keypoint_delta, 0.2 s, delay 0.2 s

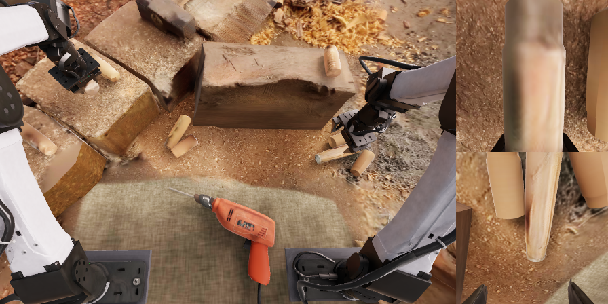R 352 662 293, -4 100 -1, 35 0 -94, 68. L -386 569 418, -18 97 16, 65 -1 76, 42. Camera 768, 1 93 36, 100 -2 0

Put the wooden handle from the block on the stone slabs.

R505513494509504493502496491 L494499502478499488504498514
